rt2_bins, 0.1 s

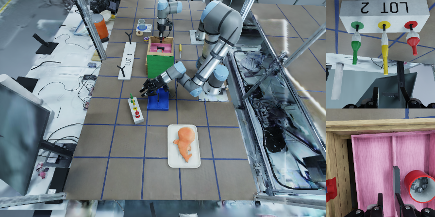R 457 -68 165, 0 -2 -100, 4 100 -2, 17. L 576 578 224, 81 32 -49, -37 93 0, 33. Camera 455 1131 1014, -2 -48 -87, -100 -1 3

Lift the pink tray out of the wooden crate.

0 128 129 128 128 128 128 204 128 128 128 128 128 128 157
